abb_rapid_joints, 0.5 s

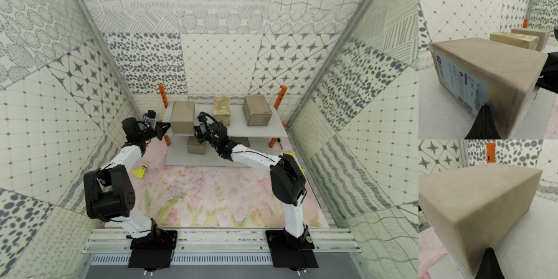R joints 42 121 95 18 -2 -1, 476 130 258, 71 69 -16, 70 -72 0, 0. L joints 13 99 68 21 62 7, 479 266 280, 65 -75 -9, -75 -66 6, 0. Camera -36 57 783, 63 0 -77, 0 -100 0
T_ROB_R: MoveAbsJ [42.5,120.7,94.8,18.1,-1.9,-0.9], vmax, fine, tool0;
T_ROB_R: g_MoveTo 0.0;
T_ROB_L: MoveAbsJ [13.4,98.8,68.4,20.6,62.0,6.5], vmax, fine, tool0;
T_ROB_L: g_MoveTo 0.0;

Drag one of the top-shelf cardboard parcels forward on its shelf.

T_ROB_R: MoveAbsJ [41.2,113.6,87.5,21.8,-9.7,-1.6], vmax, fine, tool0;
T_ROB_L: MoveAbsJ [16.8,95.7,66.8,17.2,67.8,10.0], vmax, fine, tool0;
T_ROB_L: g_MoveTo 0.2;
